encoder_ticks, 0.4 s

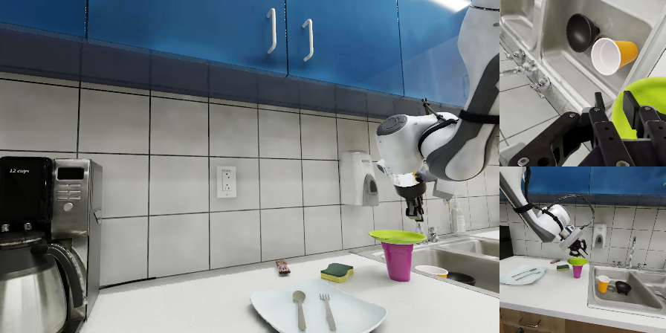R joints -35 4 13 -132 -80 150 15, 547 -290 324, 31 -65 -69, -30 62 -72, 26. Camera 14 457 417, 93 -35 8, -35 -94 -2
1644,2088,2191,548,1140,3759,2220,26

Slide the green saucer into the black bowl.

1701,2049,2249,492,1159,3646,2316,26
